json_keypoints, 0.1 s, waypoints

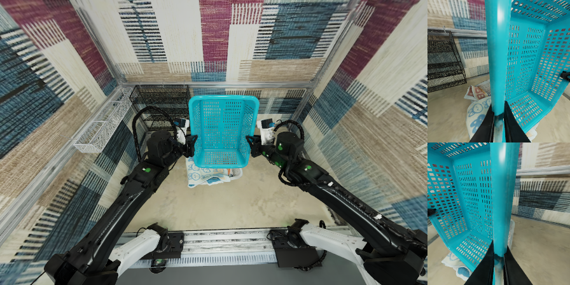R 343 -103 346, 85 46 -26, 43 -89 -16, 12. L 346 137 356, 83 -49 -27, -48 -87 13, 13. Camera -42 58 793, 63 -1 -78, -3 -100 -1
{"right": {"points": [241.1, -158.7, 377.0, 335.8, -89.1, 348.2, 349.8, -117.5, 343.1]}, "left": {"points": [246.7, 196.2, 388.6, 338.3, 123.0, 358.2, 353.8, 151.5, 354.1]}}

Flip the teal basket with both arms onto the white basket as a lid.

{"right": {"points": [235.6, -140.4, 390.0, 338.8, -79.3, 400.5, 347.5, -97.3, 400.9]}, "left": {"points": [249.2, 209.7, 398.4, 346.1, 138.6, 405.4, 356.5, 155.6, 406.9]}}
